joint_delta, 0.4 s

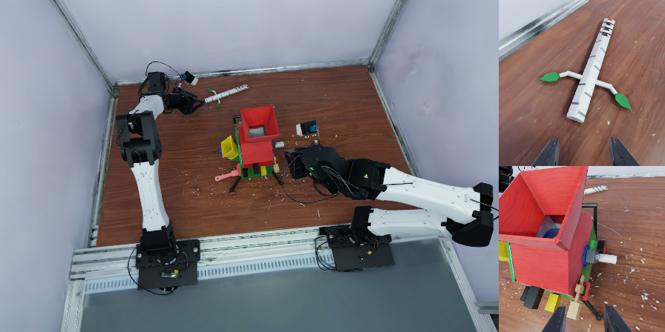R joints 64 51 48 -36 33 38, 197 -100 231, 77 35 -54, 28 -94 -21, 28. L joints 1 141 108 -20 43 37, 581 203 45, 46 -68 -58, -80 -60 7, 38. Camera -199 45 936, 46 -2 -89, -9 -100 -2

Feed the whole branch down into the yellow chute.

R500500500500500500501 L499552557511557559501
